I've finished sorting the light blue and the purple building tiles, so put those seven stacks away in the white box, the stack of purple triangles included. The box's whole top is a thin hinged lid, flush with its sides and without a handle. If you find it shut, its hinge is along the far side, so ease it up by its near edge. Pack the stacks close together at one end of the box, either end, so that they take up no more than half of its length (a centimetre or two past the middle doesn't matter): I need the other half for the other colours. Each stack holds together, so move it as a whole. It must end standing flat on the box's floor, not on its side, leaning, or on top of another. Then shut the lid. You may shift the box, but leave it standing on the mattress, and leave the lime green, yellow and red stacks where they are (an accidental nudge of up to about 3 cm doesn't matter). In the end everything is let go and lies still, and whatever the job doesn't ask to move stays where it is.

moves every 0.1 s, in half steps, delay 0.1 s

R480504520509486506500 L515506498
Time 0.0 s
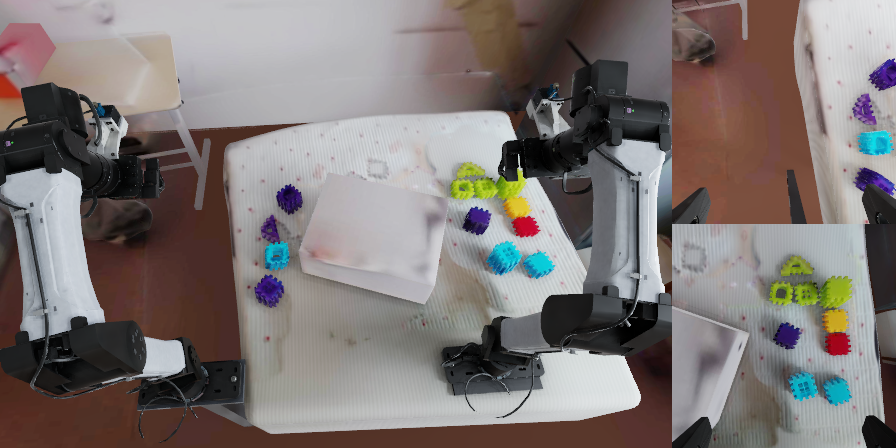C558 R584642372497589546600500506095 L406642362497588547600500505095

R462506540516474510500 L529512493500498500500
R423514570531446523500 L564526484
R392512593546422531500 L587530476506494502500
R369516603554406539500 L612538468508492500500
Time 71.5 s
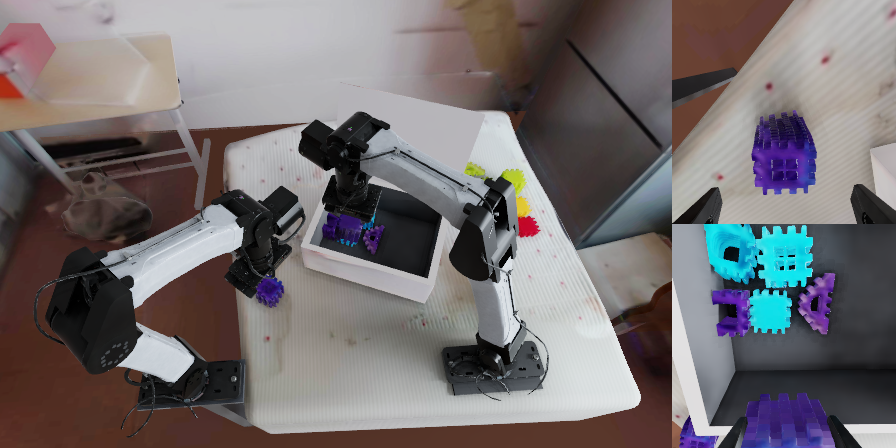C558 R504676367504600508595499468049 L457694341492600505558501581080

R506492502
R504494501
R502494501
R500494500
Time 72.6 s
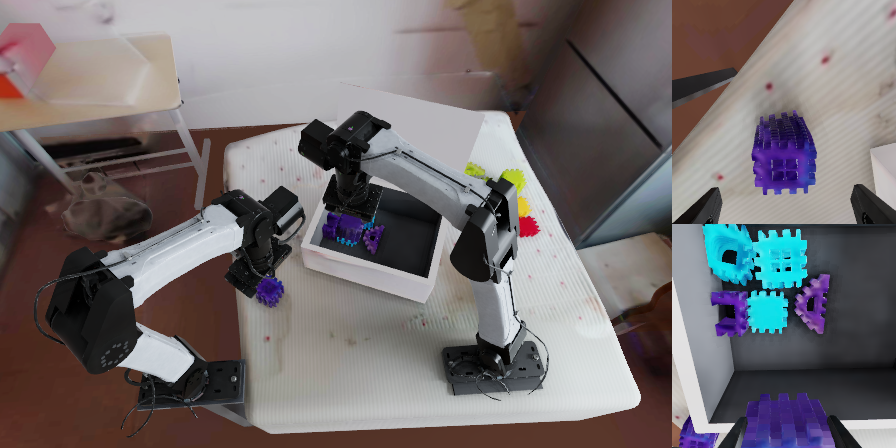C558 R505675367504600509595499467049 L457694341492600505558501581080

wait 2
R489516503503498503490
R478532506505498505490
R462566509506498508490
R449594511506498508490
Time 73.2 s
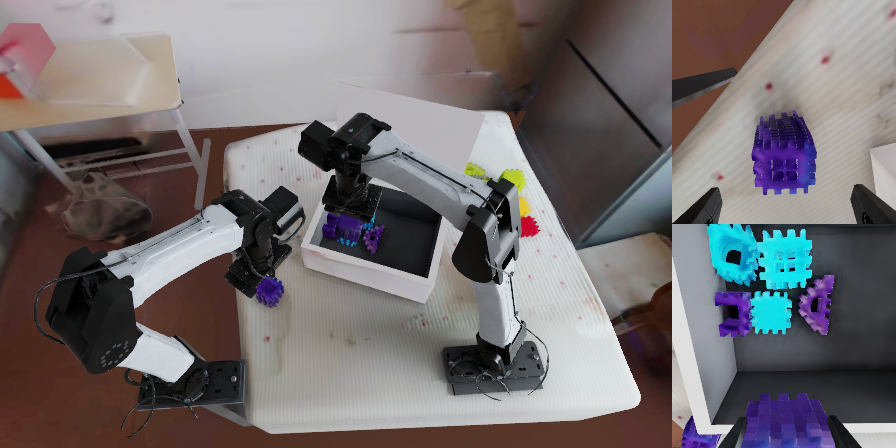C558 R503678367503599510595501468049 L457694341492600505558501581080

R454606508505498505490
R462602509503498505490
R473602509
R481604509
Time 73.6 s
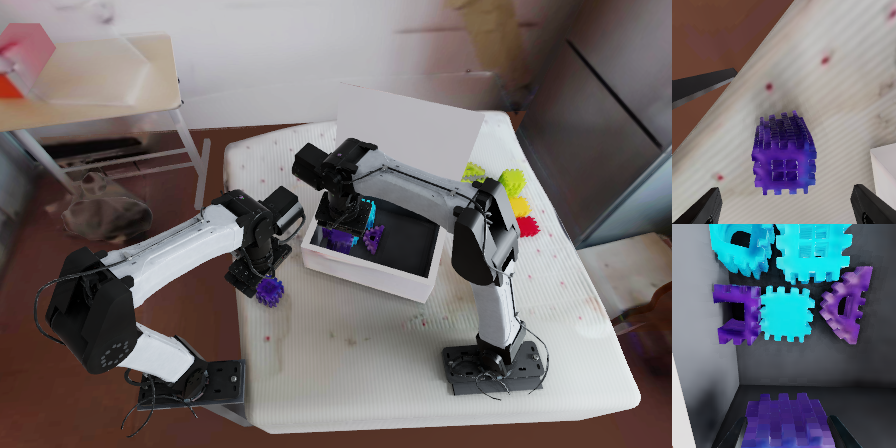C558 R499690366501599512595503470049 L457694341492600505558501581080

R486602507
R491600504497500497490
R494588500
R496578499495500495490
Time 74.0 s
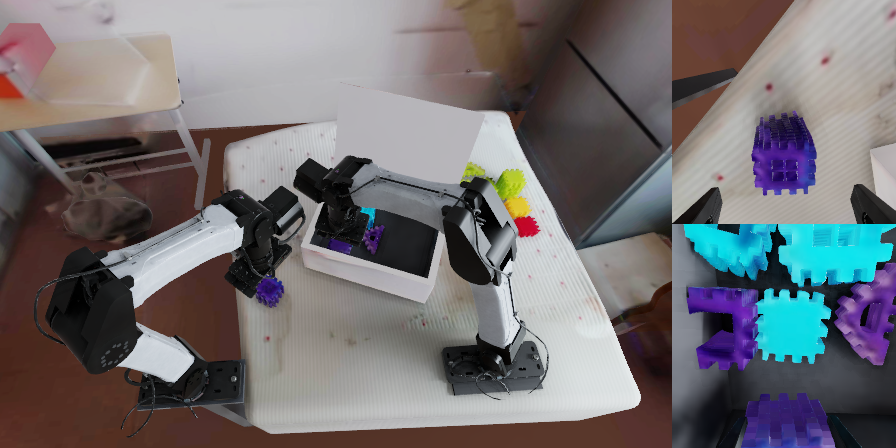C558 R499700367500599512595503470049 L457694341492600505558501581080

R501572496496500493490
R504570493494500492490
R506562491494500492490
R506552491494500492490
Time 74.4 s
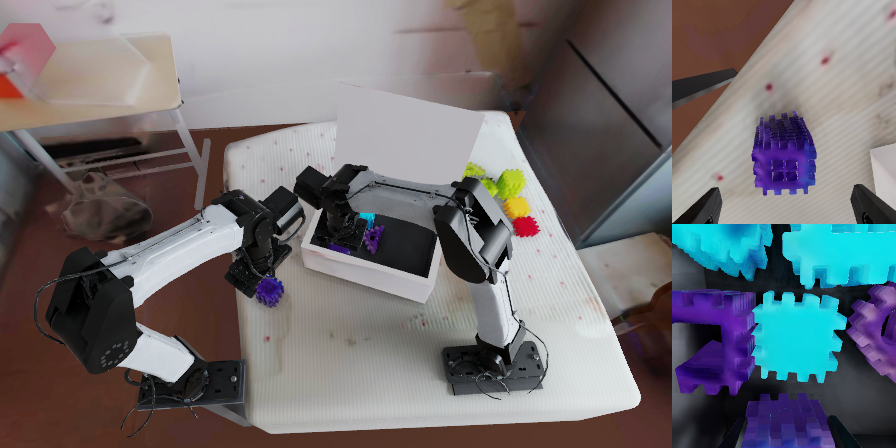C558 R499705367501599512595503470049 L457694341492600505558501581080

R504544493496500493490
R504540493496500493490
R506540493494500492490
R506540491494502492490
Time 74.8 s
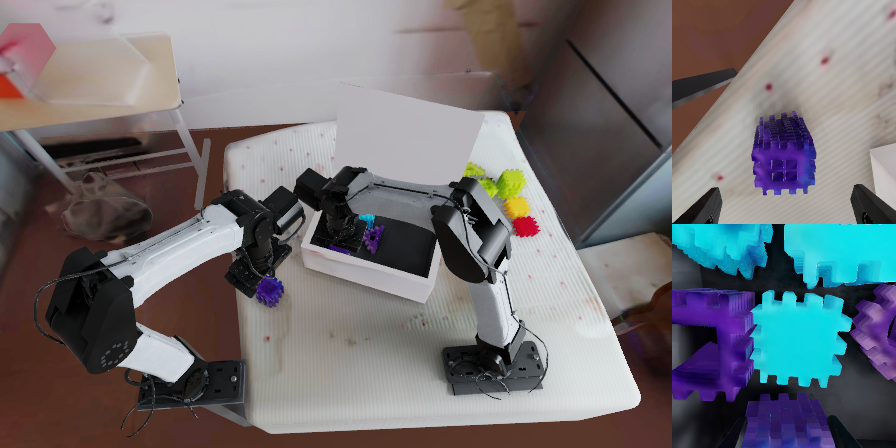C558 R498706367500599512595503470049 L457694341492600505558500581080

R508536492494502492490
R505522495
R503512497
R503512497
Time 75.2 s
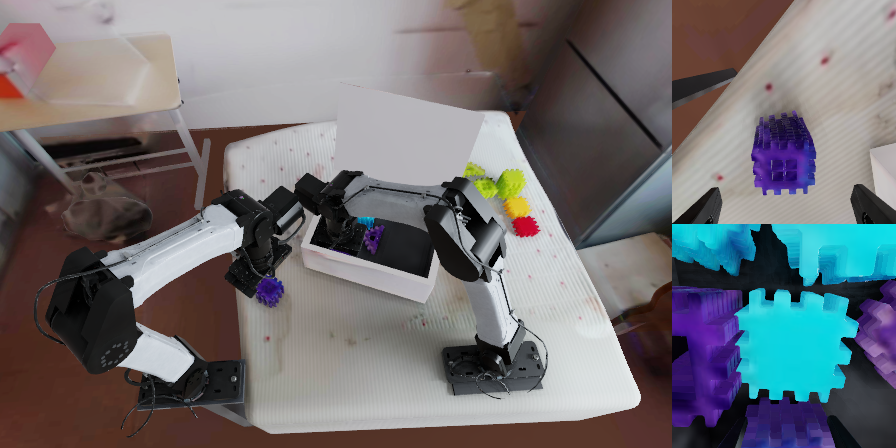C558 R499709366503599510595500470049 L457694341492600505558500581080

R503512497
R503512497
R503512497
R503512497
R503512497
R503510497
R503510497
R503510497
R503506497 L502520507502502499500
R503500497 L506538516505504497500
R501500498497500497514 L505564518505504495500
R498498499498500499514 L503582513505504497500
R498496499498500499510 L504584509505504497500
R495478503 L508582510505502495500
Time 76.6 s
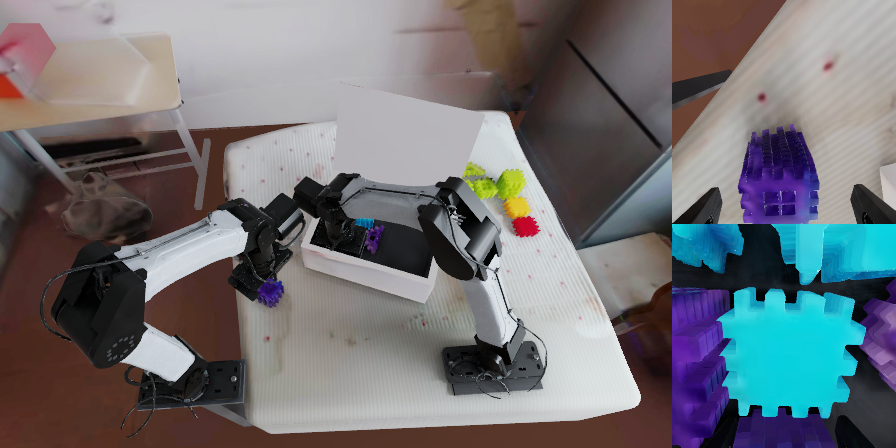C558 R500713366506599508595497469062 L456704342492600505559500581080

R498452501501498502500 L506566508503502497500
R505436497499498502500 L501552502
R507408498500498500500 L499532498500502500500
R507388498500498500500 L496520493
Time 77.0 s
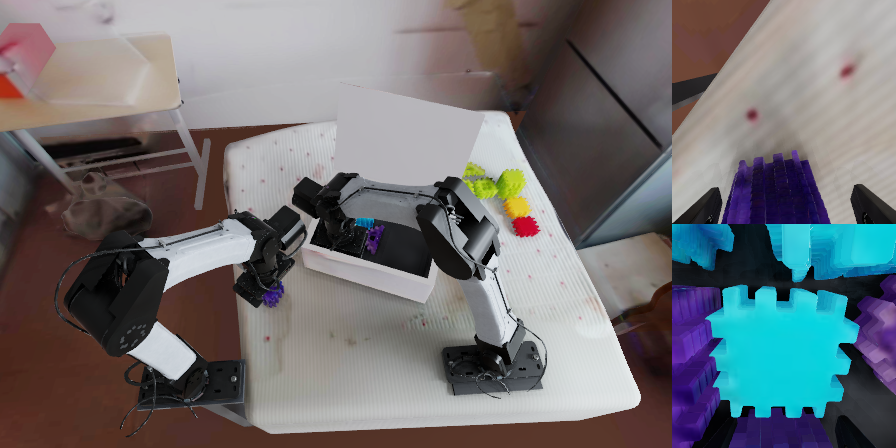C558 R500710365508599507595494469062 L456712343492600506559500581080

R517354498498498499500 L496512491498502501484
R528332497498498499500 L494510490498502501484
R541332501504494501500 L494510490498502501491
R552342500509490505500 L494512490
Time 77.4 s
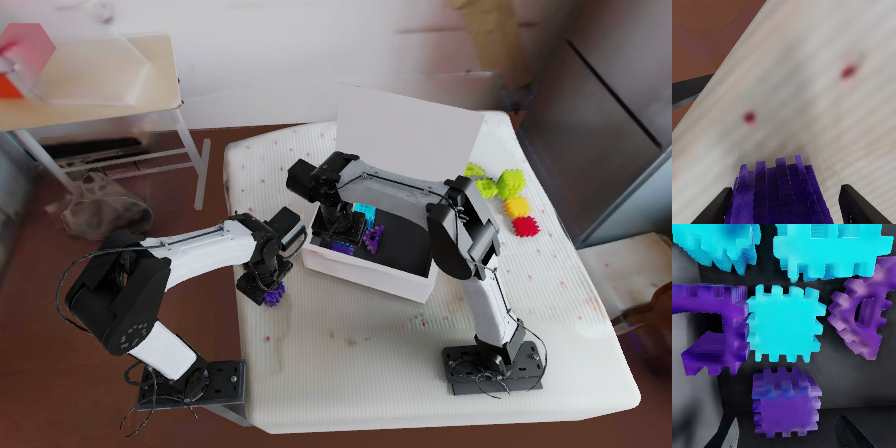C558 R499694366508599506595494470062 L456712343492600506559500581065

R582364502520480503533 L494512490498502501475
R602378505531472506533 L494510490498502501475
R635390493539464502517 L496508493498502501487
R649398486543458501500 L496510493498502501488
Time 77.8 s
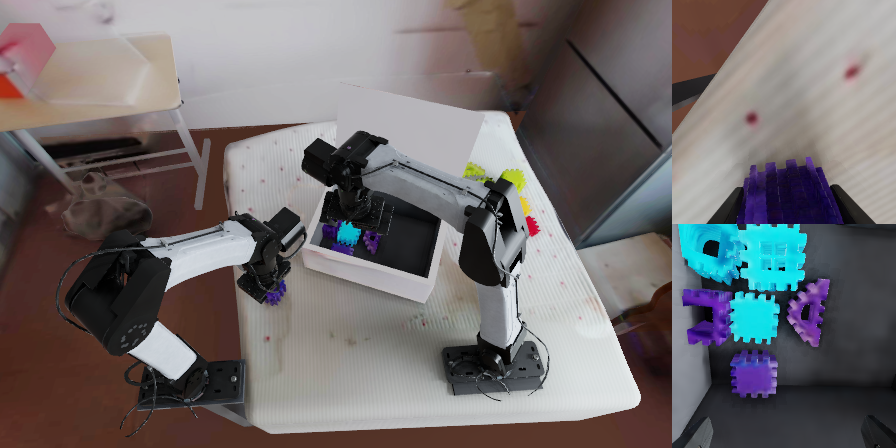C558 R513681364508599514597495478094 L456712342492600506559500581052

R653402494549448503500 L496508493498502501488
R651404501551440503500 L496508493498500501488
R641406515556422507500 L492486485495502503490
R628406524561406510500 L485466479492500506490
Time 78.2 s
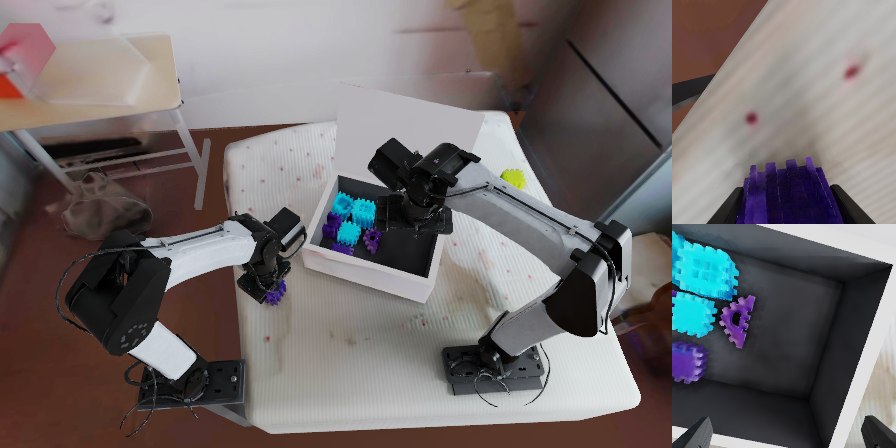C558 R540671361502595532600498499094 L456712342492600506559500581052

R609404534572386517500 L486420474490506508490
R587396538581368524500 L490376475489508509490
R579394561592368527500 L529342502499528504490
R585386577603370532500 L553334512501544504490
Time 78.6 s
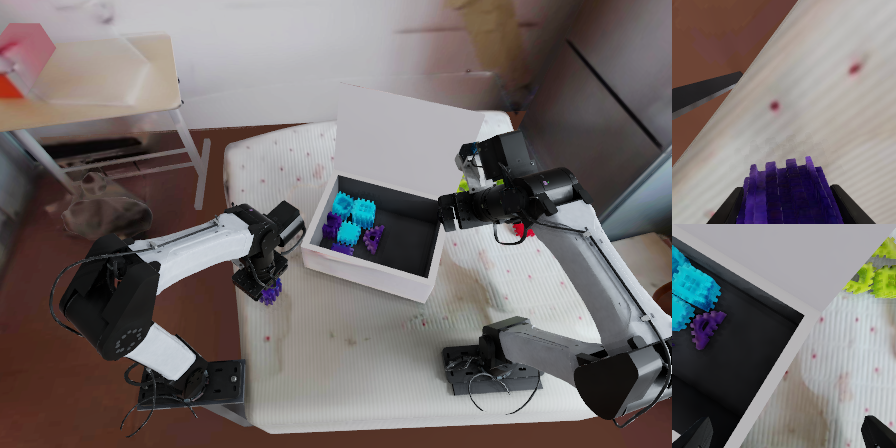C558 R562664366480585548595504532094 L456699342490599503562504579052

R593394610604384538500 L580354518502564507490
R600398637601400542500 L598374522502576509490
R582398665598412545500 L622418533505592512490
R554408670587426544500 L643444545510602509490
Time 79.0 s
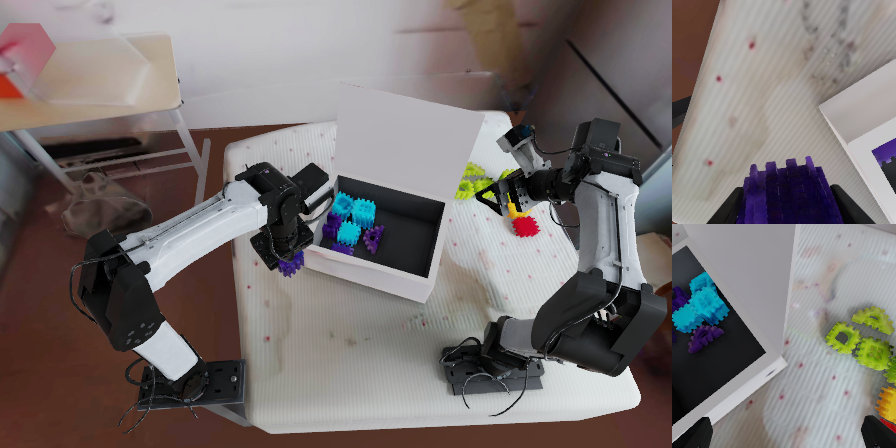C558 R584663386446565554578513562094 L475678349493599512585500552052

R503416642574432541500 L655472548512610508490
R486402622566442539500 L661484550512614508490
R467410605553454535500 L652488543512608508490
R450426586537464531500 L645488539511604507490
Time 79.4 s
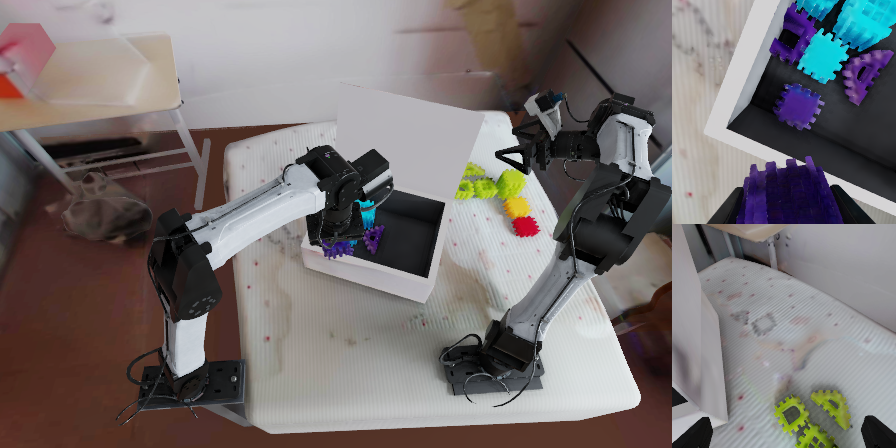C558 R589662413422541547554506584094 L501677357499598519600501500052

R416432566528472526500 L614486531510572501490
R398428562525480521500 L589484524509546496490
R403432536521484516500 L547484509505522497490
R419440517517488513500 L525482500505512497490
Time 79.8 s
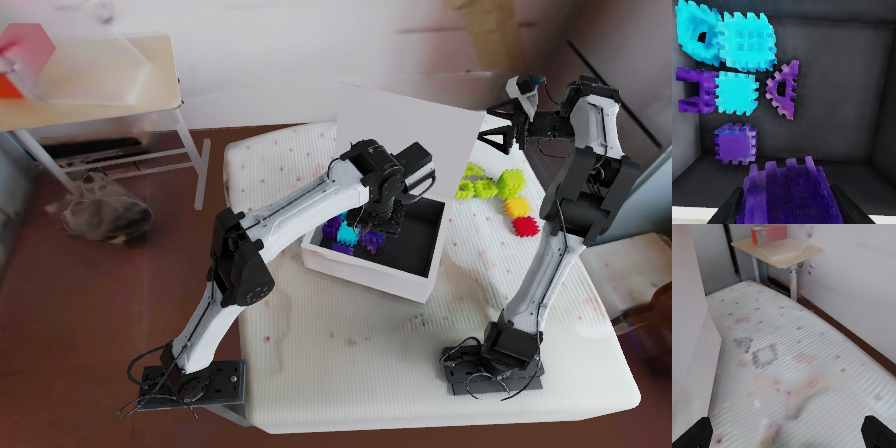C558 R575662424414533538542505591094 L518678363505597523596501472052

R456440501516492510500 L510484492502506499490
R481438493516496510500 L508484492
R496424493521498508500 L510484494
R496426491521498508500 L513484497503504495490
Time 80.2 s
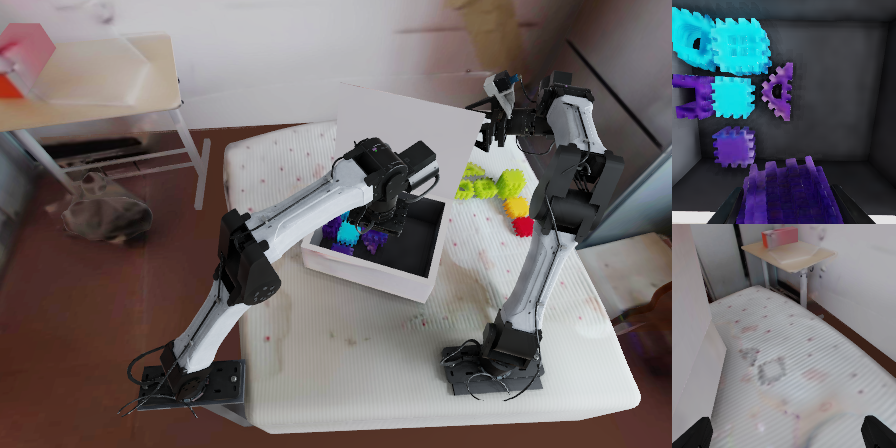C558 R569664425412532536540507591094 L517678362504598522595503470052

R497426487519498507500 L513486497503502495490
R495426486519498507500 L509490498
R498430485517498507500 L504494499
R499446487513498506500
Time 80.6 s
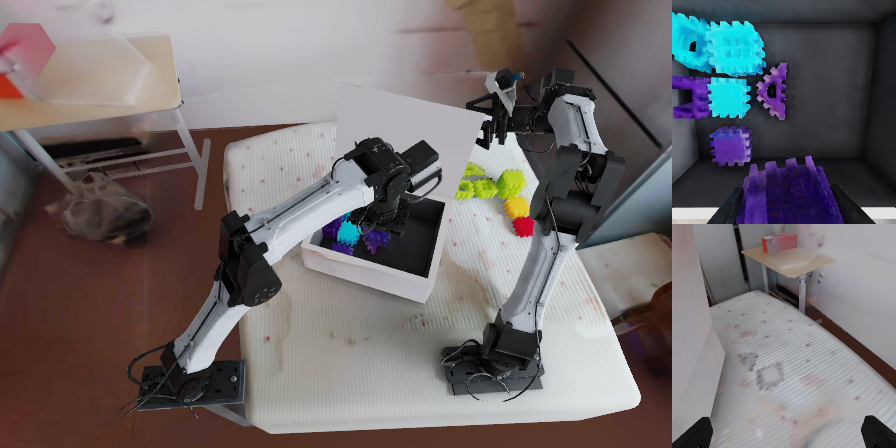C558 R568658425412529537539503592094 L518676362506597523595502468052

R502472494507498504500
R502496501
R501504502
R501508504
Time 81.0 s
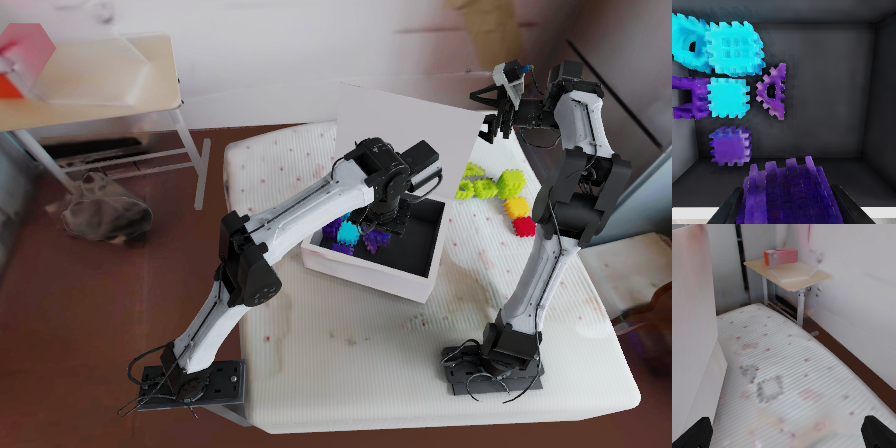C558 R568653424411525537539501592094 L519676362506597523595502468052

R501508504
R501510504
R501512504
R501514502
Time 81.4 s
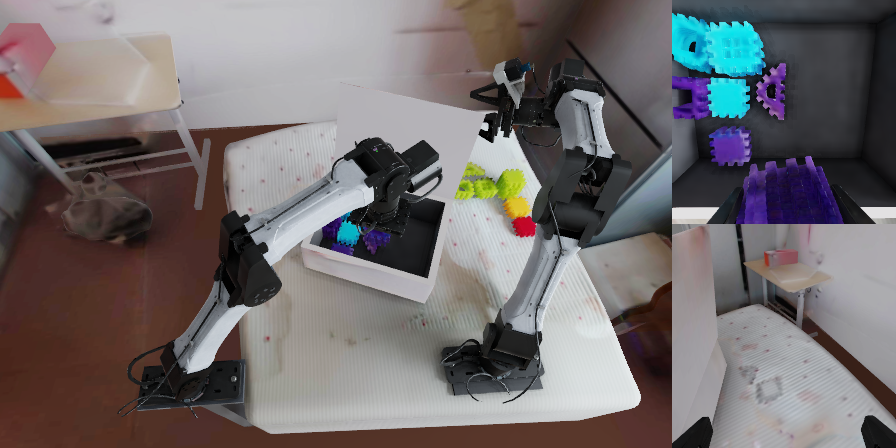C558 R568652424411525537538499592094 L519676362506597523595502468052

R501514502
R501512502
R501508502
R501504502
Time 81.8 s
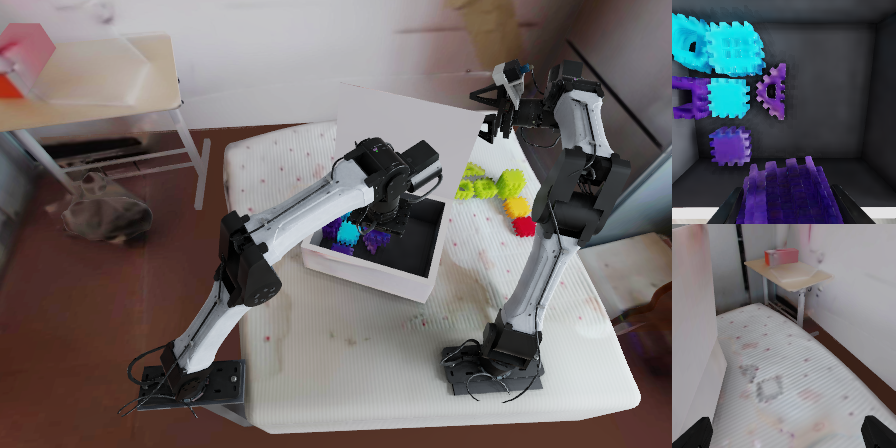C558 R568654424411525537538500592094 L519676362506597523595502468052

hold
hold
hold
hold
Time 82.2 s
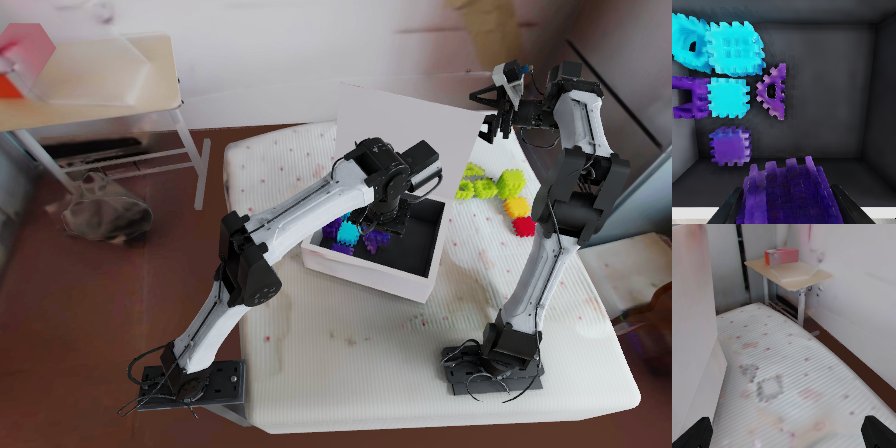C558 R568654424411525537538501592094 L519676362506597523595502469052

L503520497494502500490
L505540491487502501490
L509578484477504502490
L509614475466506503490
L510620484472506503490
L511618499481504501490
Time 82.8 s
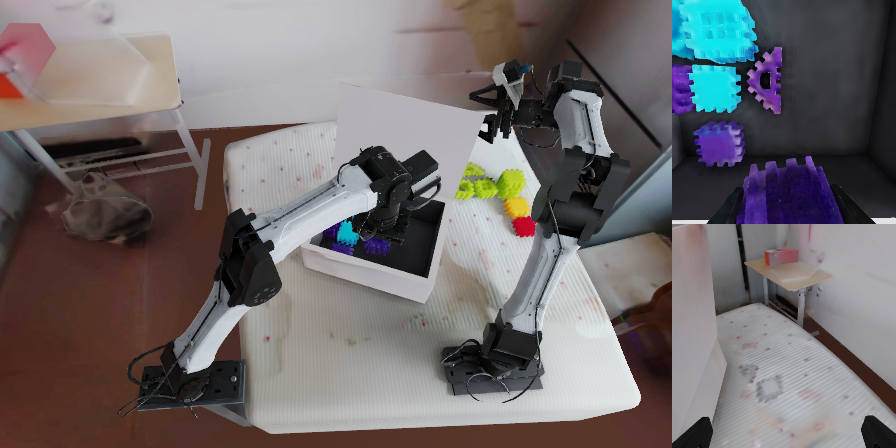C558 R568654424411526537538501592094 L519687359503599513595501468052

L511610507490504499490
L512604509495502497490
L507594504495502497490
L502584501494502498490
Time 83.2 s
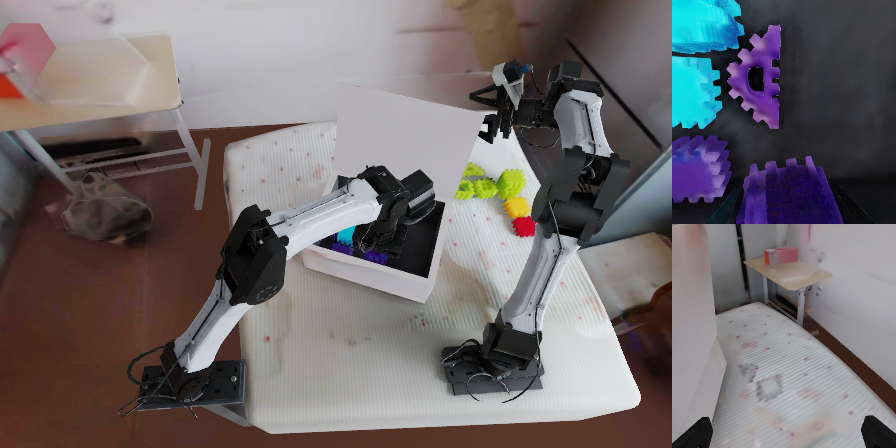C558 R568654424411526537538501592094 L519701359502599511595501468052

L493566502494504498490
L482556504494504500490
L467542508494504500490
L456524511494506500490
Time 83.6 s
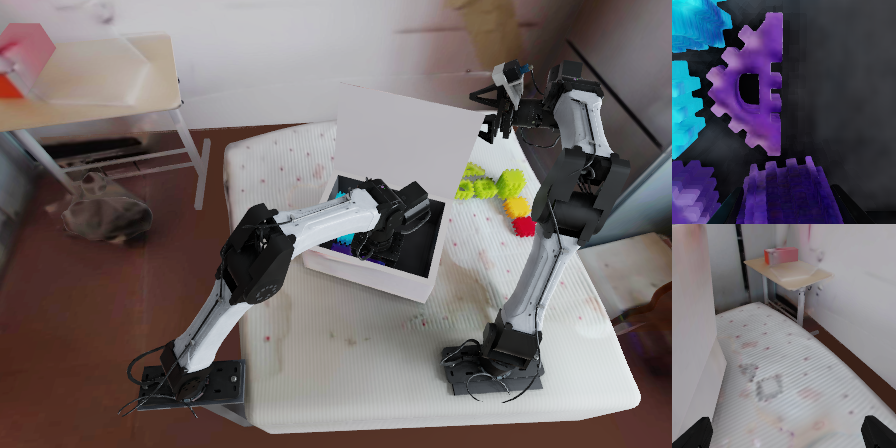C558 R568654424411526537538501592094 L517709360501599510595502468052

L449508513494506498490
L446490516497506495490
L447492513497504497490
L452494508496502499490
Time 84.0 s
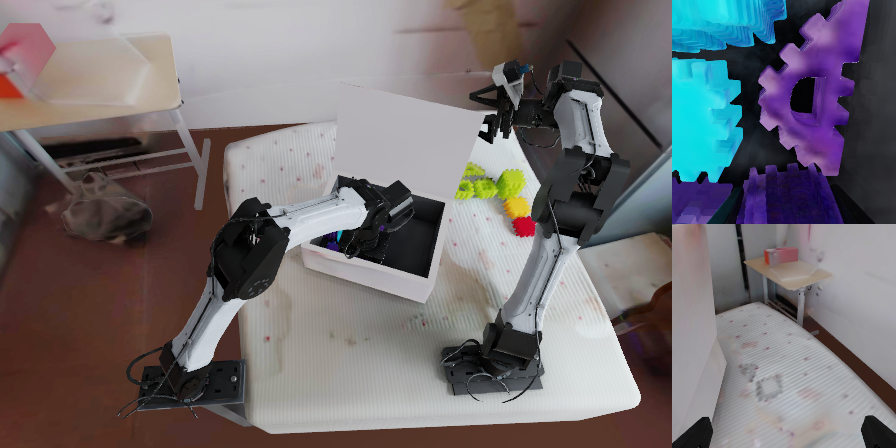C558 R568654424411526537538501592094 L509711363500600509595503468052

L471494500
L483496495
L491494494
L491494494
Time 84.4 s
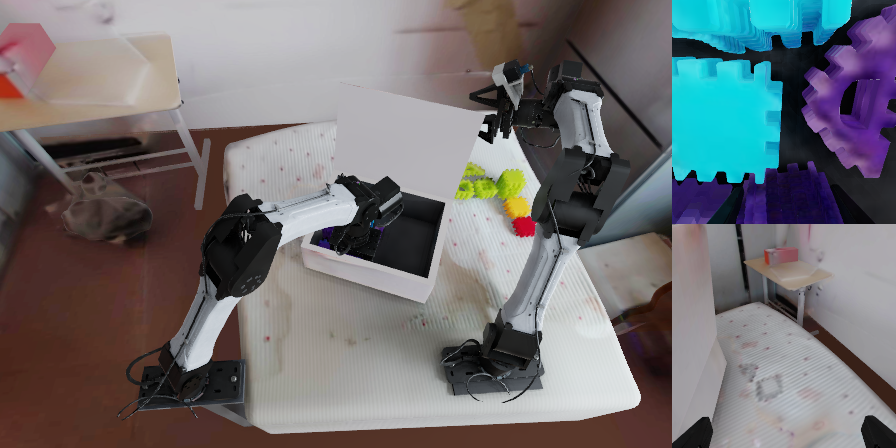C558 R568654424411526537538501592094 L506712364500600508595503468052

L491494494
L491494494
L491494494
L495494497
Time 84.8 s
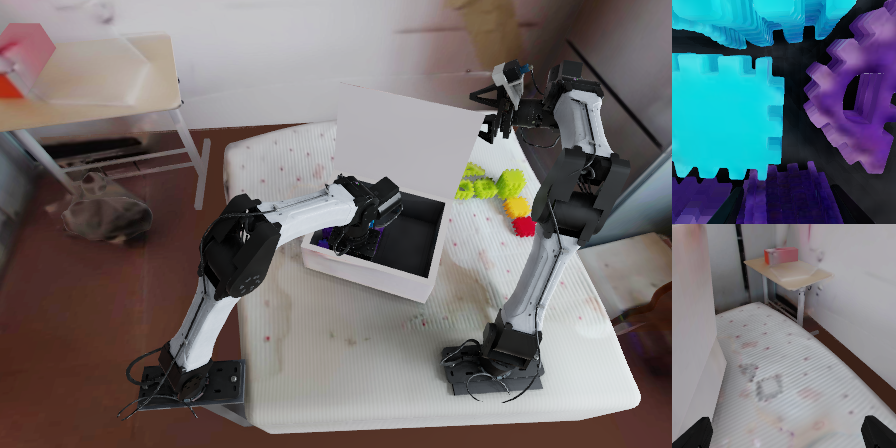C558 R568654424411526537539501592094 L506711363500600508594502467052

L499496498
hold
hold
hold
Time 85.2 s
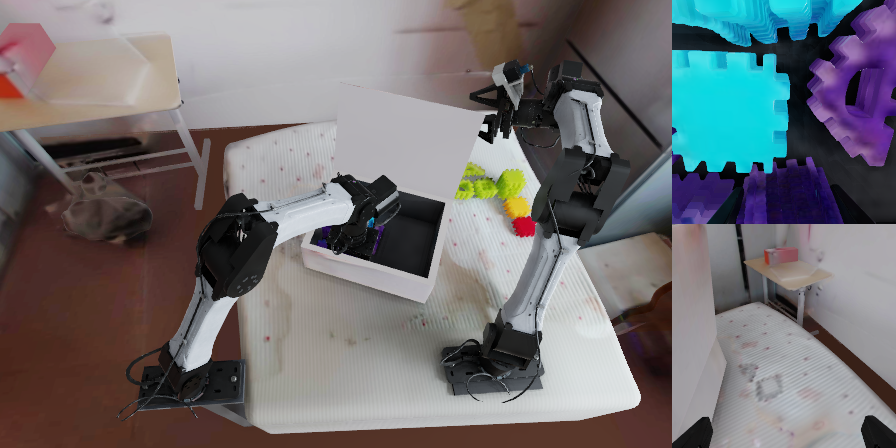C558 R568654424411526537539501592094 L505711363501600507594501466052

hold
hold
L501500498500500500514
L501500498500500500511
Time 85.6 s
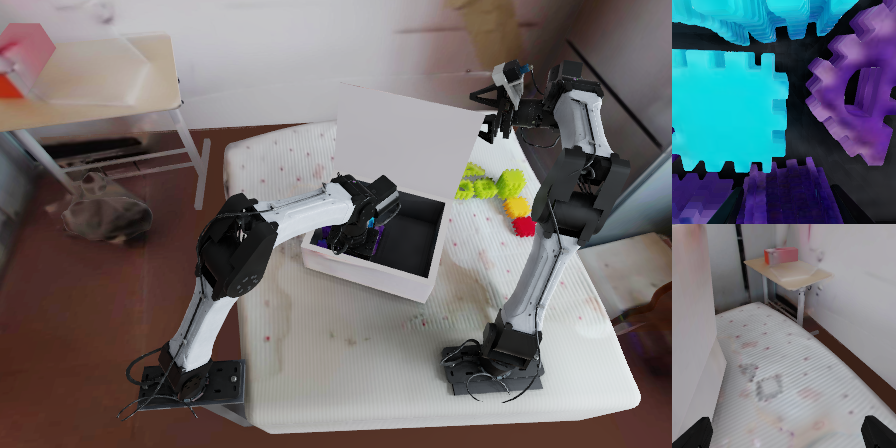C558 R568654424411526537539501592094 L505711363501600507594501466054

L501500498500500500508
hold
L495484495498500501500
L490466491497500505500
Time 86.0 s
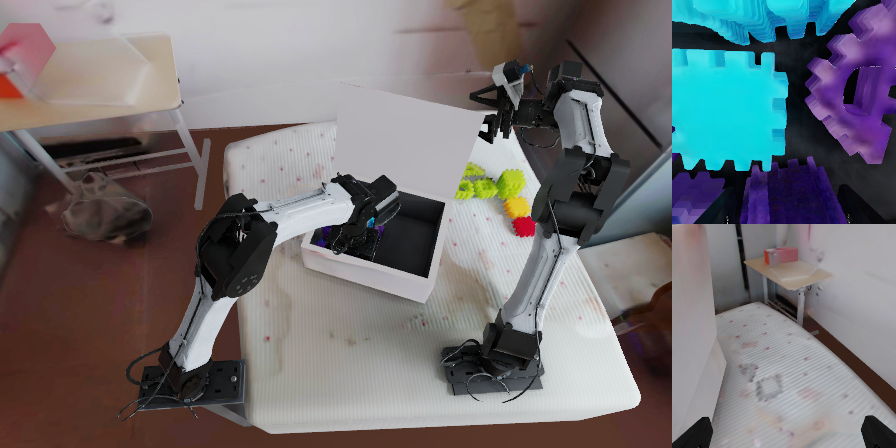C558 R568654424411526537539501592094 L505711363501600507594501466063

L490440491495500505500
L493418496
L493388496497500505500
L486370490494500509500
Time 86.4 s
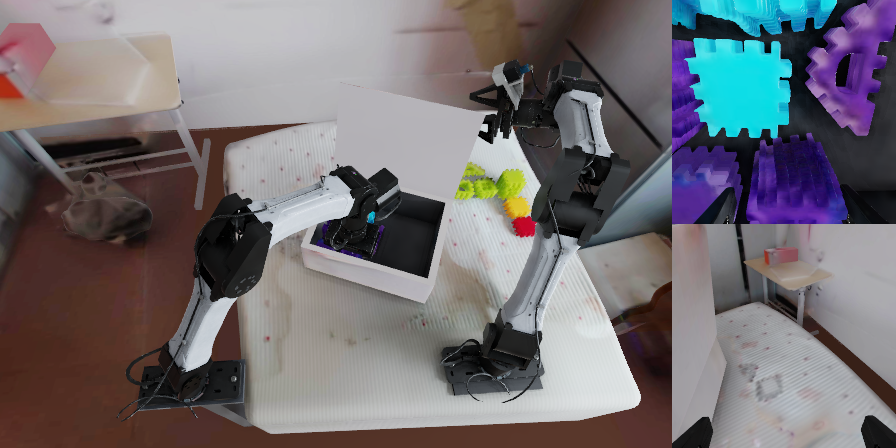C558 R568654424411526537539501592094 L505701363500600506594502466063

L492368492500498506500
L491386489505498503500
L488412474526494497532
L490416466549490486532
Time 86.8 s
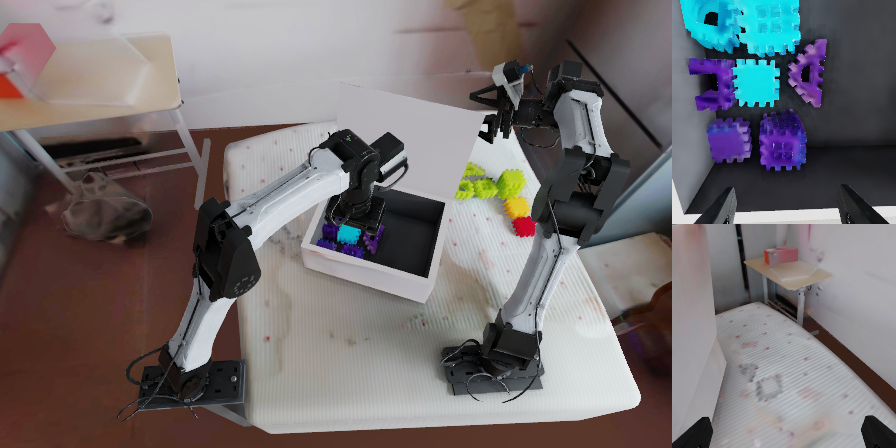C558 R568654424411526537539501592094 L505679363504599511594500467078

L475398433570488478517
L471376422585486469500
L463378422583484469500
L461392429578482473500
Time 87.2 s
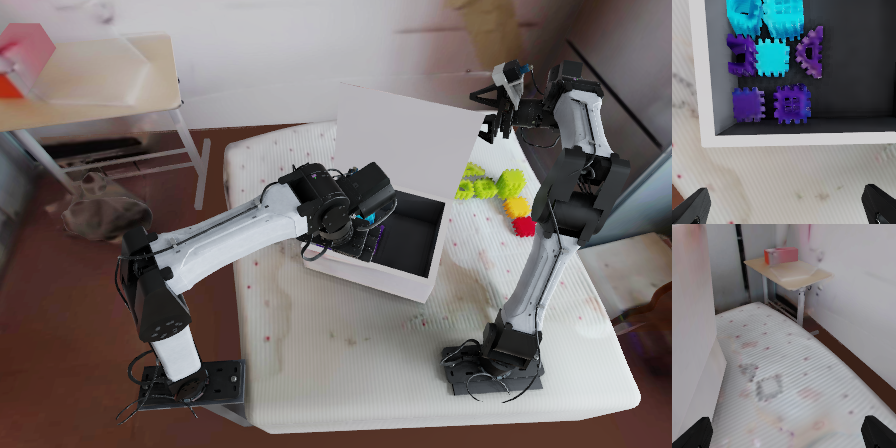C558 R568654424411526537539501592094 L497663344513590541594501466094

L476434444555490482500
L489466449534498490500
L501486480519498497500
L506494500513494499500
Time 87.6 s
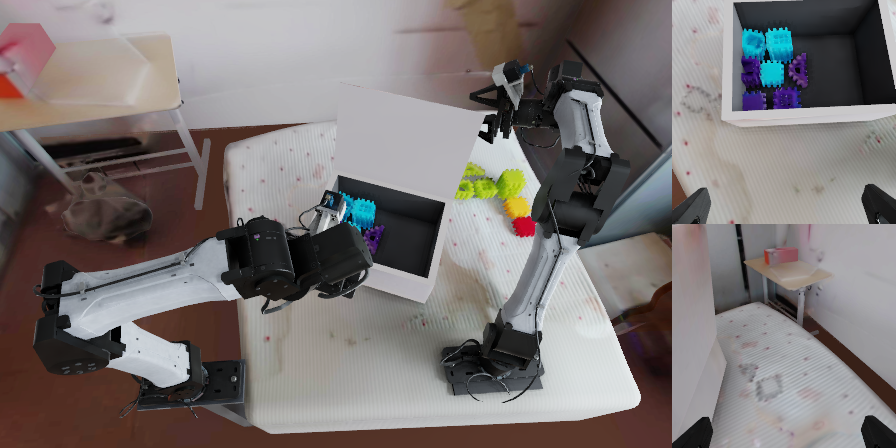C558 R568654424411526537539501592094 L493654332522579557593500464094

L506498510510492501500
L506500510508494500500
L506502508508496502500
L506502508506496502500
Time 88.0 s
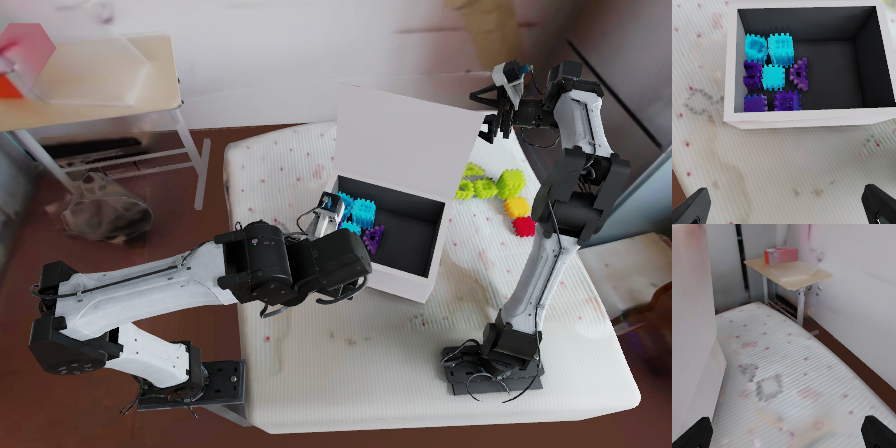C558 R568654424411526537539501592094 L492654333521578559594501466094

L507502506506496502500
L507504506
L507504504
L506502502
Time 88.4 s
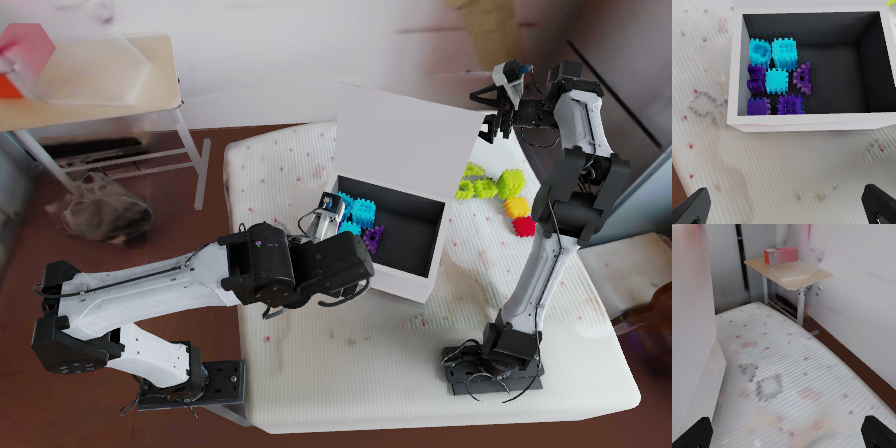C558 R568654424411526537539501592094 L493654333519577561594503467094

L504500501
hold
hold
hold
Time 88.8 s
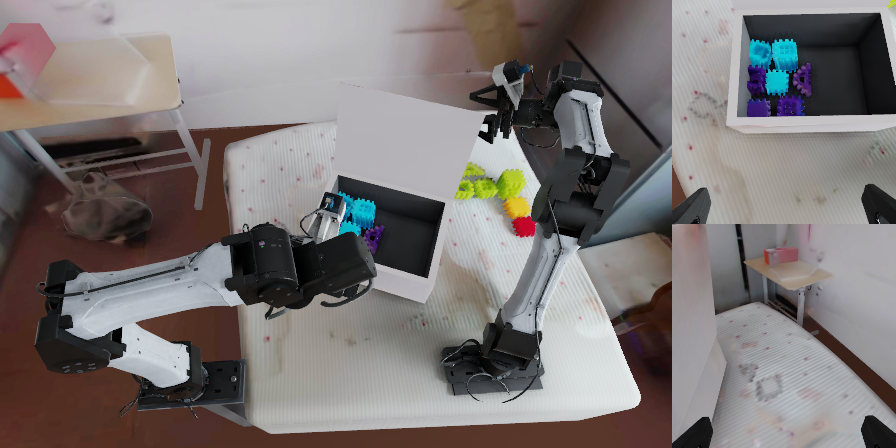C558 R568654424411526537539501592094 L493654334519576561594502467094

hold
R495496482501502498500
R490492466
R481484441
R477460425507502496500
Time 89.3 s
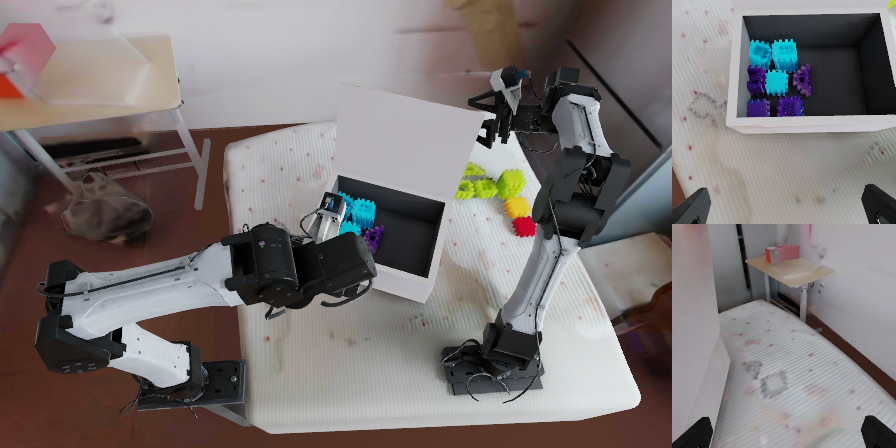C558 R567658421411527536539505592094 L493654334519576561594502467094

R472448405506502491500
R468448396505502489500
R462460380500502485500
R455474366495502482500
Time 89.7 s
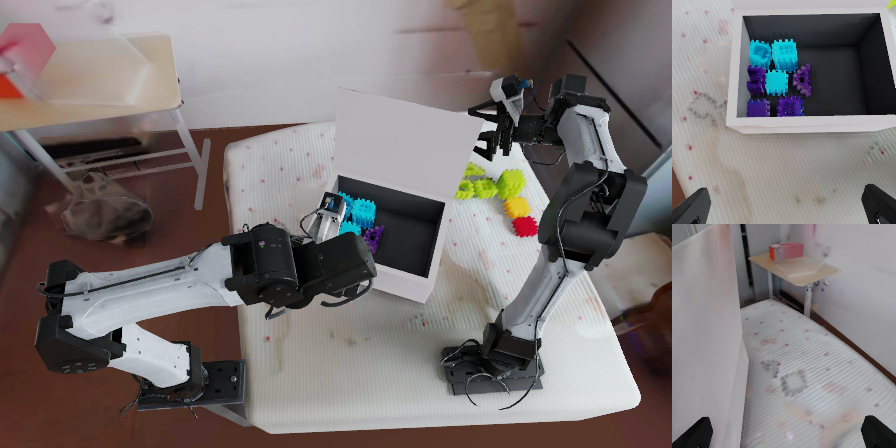C558 R563651406412530538540501592094 L493654334519576561594502467094

R451490358495502482500
R452506356495500482500
R450534364495500482500
R451554373495500482500
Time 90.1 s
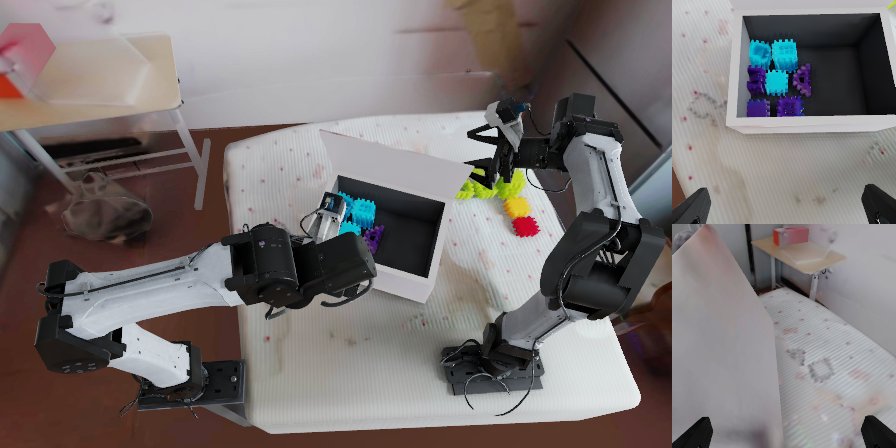C558 R557650384416538539541499591094 L493654334519576561594502467094

R456580387495500482500
R463590401496502482500
R470604426498502483500
R478612442500504484500
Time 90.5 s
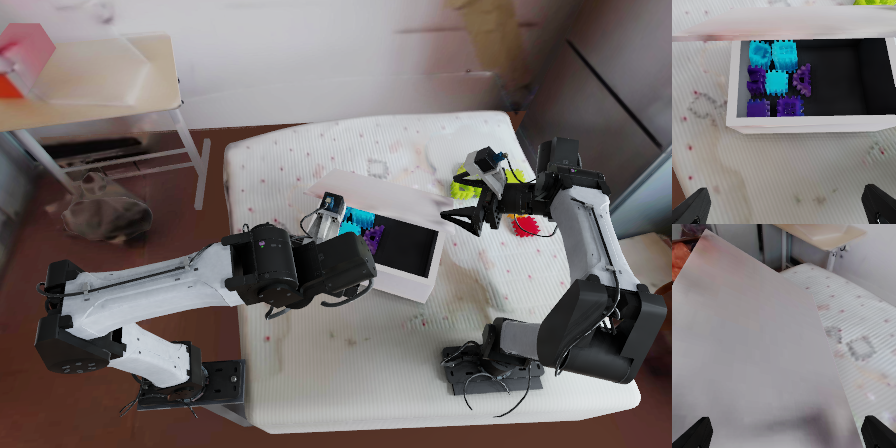C558 R550664365419546536540500591094 L493654334519576561594502467094

R485598465502502486500
R489582478503502488500
R494562492506500491500
R495558497506500493500
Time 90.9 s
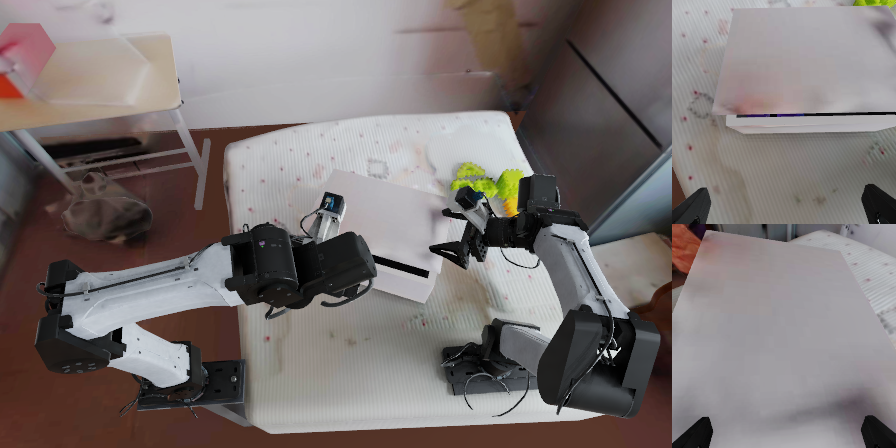C558 R548679359421551534540501591094 L493654334519576561594502467094

R493554494503500495500
R492554490499500496500
R494538492
R495522497
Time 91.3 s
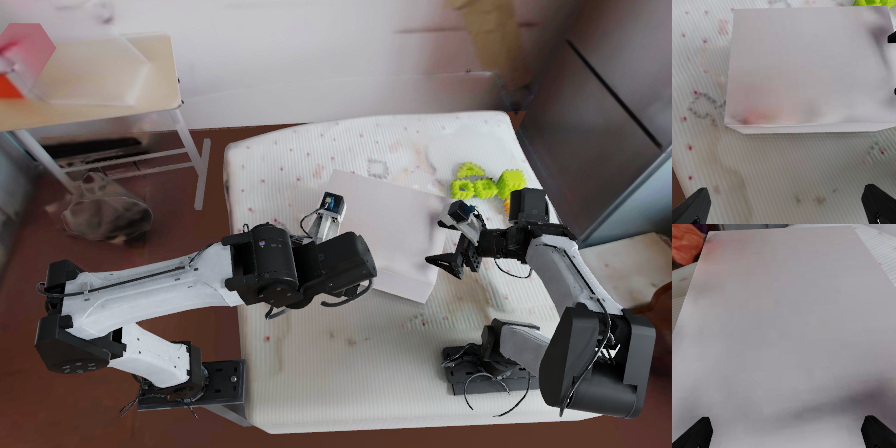C558 R548686358422553534540500592094 L493654334519576561594502467094

R495514497
R495514495
R496514493
R496514491
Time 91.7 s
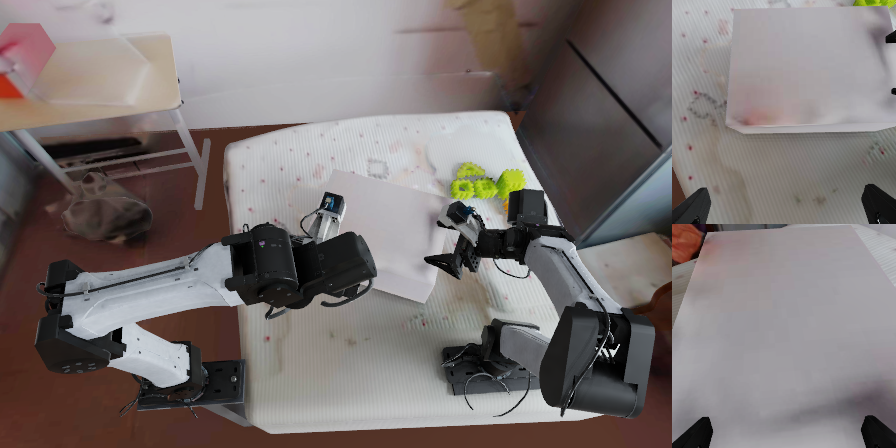C558 R547686359422552535540499592094 L493654334519576561594502467094

R498514491
R498514491
R498514491
R500512492
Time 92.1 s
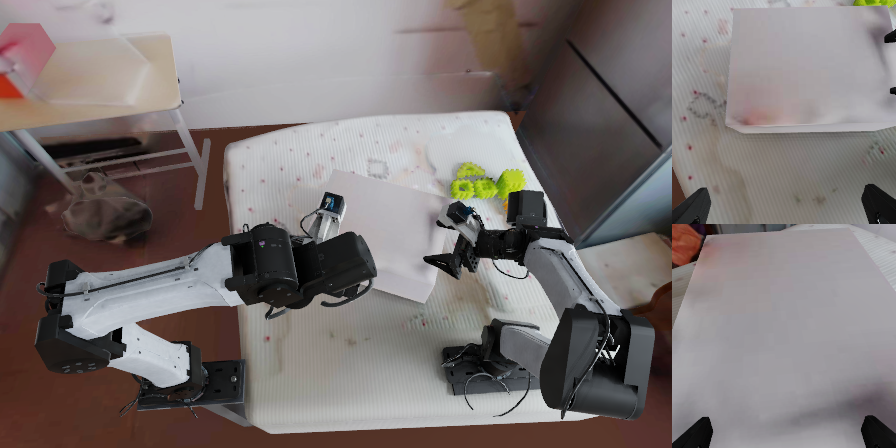C558 R547686359422551535540499591094 L493654334519577561594502467094

R502512492
R502510492
R502510492
R502510492
R502510492
R502510492
R502510492
R502510492
R502510492
R502510492
R501494488492500498500
R501478482490500497500
R508438471488496499500
R514398464487492503500
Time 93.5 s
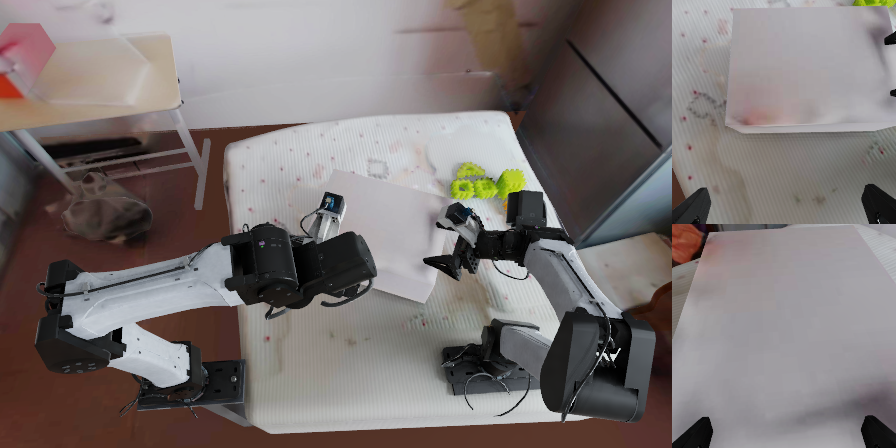C558 R547686356423555533540501592094 L493654334520577561594502467094

R531364469498490508500
R546346477510488509500
R549372497514494510500
R541396515516500510500
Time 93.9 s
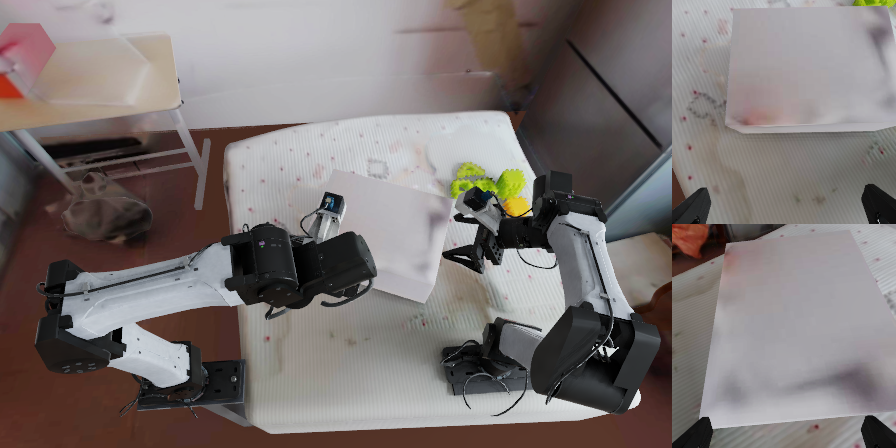C558 R556669354425560529539504592094 L493654334520577561594502467094

R518428517517502513500
R505444518518502511500
R498452516520502512500
R499452520520502512500
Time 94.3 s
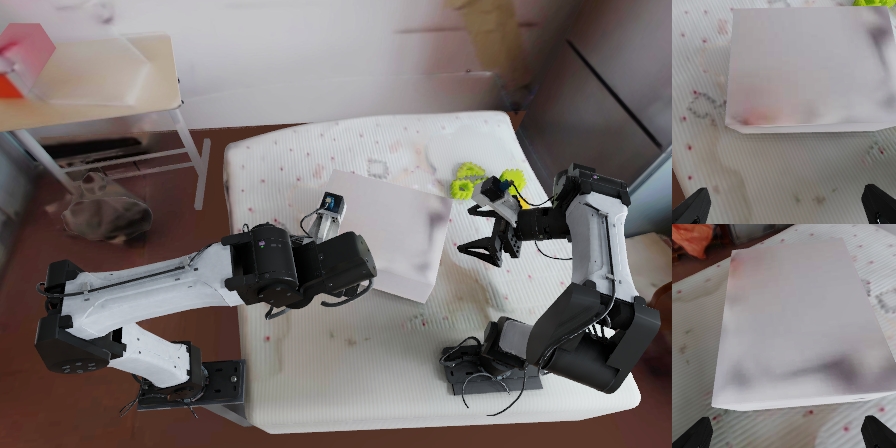C558 R559666353424560527538506592094 L493654334520577561594502467094

R500452523520504512500
R500452525520504512500
R498458522518504511500
R496470515514502510500
